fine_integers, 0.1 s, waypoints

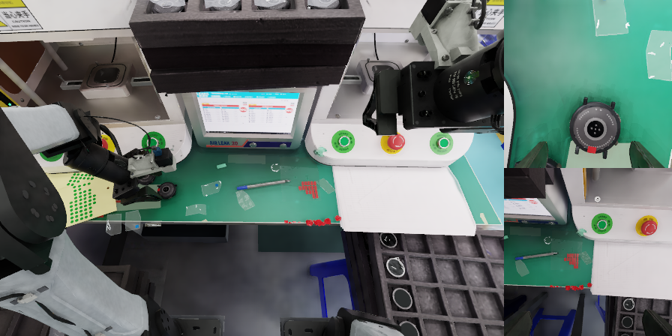R 277 -196 312, 47 2 -88, 5 -100 0, 89. L 308 236 30, 9 -46 -88, -98 -21 1, 67. Camera 55 4 548, 51 0 -86, 1 -100 0
27692,-19611,31183,-30322,-682,-7632,8944,30766,23631,3048,21605,-17471,5282,6704

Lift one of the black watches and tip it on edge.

27508,-19319,29421,-28875,2250,-7056,6969,30606,21970,1404,21557,-17334,5305,6590
